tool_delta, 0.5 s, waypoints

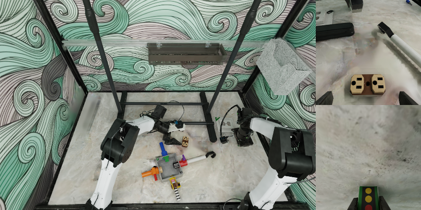R 473 818 391, 26 97 3, -5 -2 100, 22. L 132 785 410, 86 47 -20, -23 0 -97, 80. Camera 844, 1 78 63, 100 -1 0

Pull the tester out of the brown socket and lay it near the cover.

R500498501501500499523 L498501501500500499501
